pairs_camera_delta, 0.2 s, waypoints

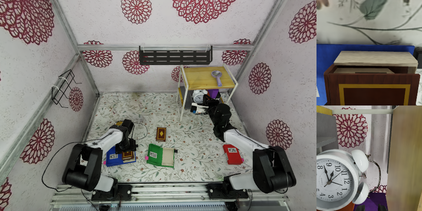R 280 -48 830, -16 -73 66, -2 -67 -74, 17. L -189 279 859, -1 63 77, 98 -14 12, 65. Camera 880, 0 -64 -77

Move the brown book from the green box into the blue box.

R: position x=+0 y=-7 z=-9 rotation rx=+2.2 ry=-0.1 rz=+0.8 grip=-1 | L: position x=+0 y=+0 z=+0 rotation rx=-0.1 ry=+0.0 rz=-0.1 grip=-11
